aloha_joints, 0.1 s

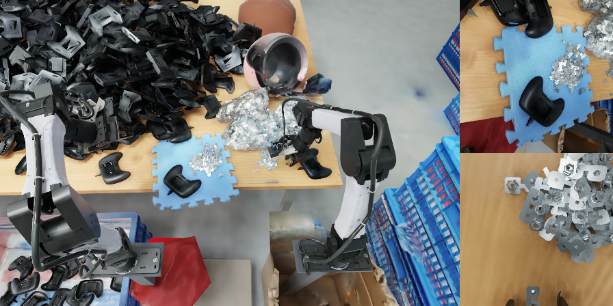R joints 9 114 74 -51 -11 -96, 339 -221 18, -4 21 -98, 96 27 1, 25. L joints 22 79 79 -75 35 10, 285 319 239, 40 -46 -79, 0 -86 50, 84. Camera -192 21 886, 55 -2 -84, -2 -100 1
[0.376, 1.379, 1.373, -1.314, 0.618, 0.183, 0.92, 0.159, 1.990, 1.286, -0.889, -0.200, -1.682, 0.28]

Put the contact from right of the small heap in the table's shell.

[0.376, 1.379, 1.373, -1.314, 0.618, 0.183, 0.91, 0.157, 1.988, 1.279, -0.888, -0.200, -1.679, 0.27]
